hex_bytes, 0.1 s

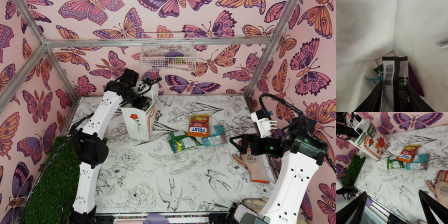R 267 584 340, -53 62 58, 85 42 32, 94. L -136 704 629, 28 85 44, 79 5 -61, 40. Camera 898, 0 78 63, 100 0 0

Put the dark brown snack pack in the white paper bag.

8008008008008008000008097FC7FD8008008009E8
